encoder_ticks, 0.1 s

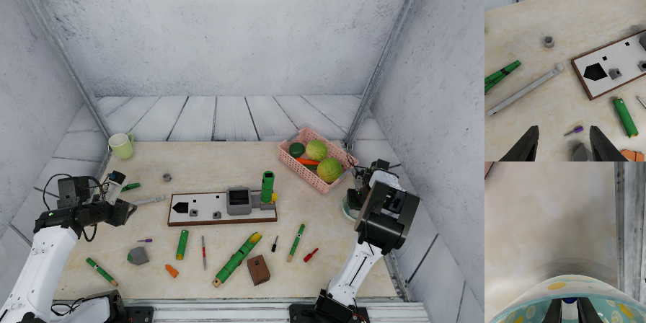R joints -29 118 82 -45 -4 -19, 366 -502 25, 17 -3 -98, -18 -98 0, 15. L joints 12 60 51 -44 21 26, 285 299 190, 62 -25 -74, -37 -93 0, 53. Camera -127 -64 881, 65 0 -76, -1 -100 0
1717,3388,2982,1535,2006,1828,15,2180,2729,2627,1550,2291,2345,53

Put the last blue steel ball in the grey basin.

1723,3314,3017,1428,2009,1831,0,2180,2729,2627,1550,2291,2345,52
